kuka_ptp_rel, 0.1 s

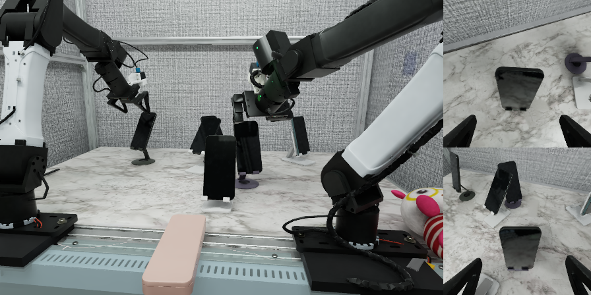R joints 40 54 35 -13 16 10, 274 -138 194, 80 30 -51, 36 -93 1, 98. L joints 0 107 94 -41 14 17, 489 268 192, 57 -24 -79, -36 -93 2, 98. Camera -438 -124 276, 97 10 -22, 10 -100 0

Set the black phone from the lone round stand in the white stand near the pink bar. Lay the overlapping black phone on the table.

R: PTP_REL {A1 0.01, A2 0.02, A3 -0.03, A4 -0.02, A5 0.12, A6 0.08}
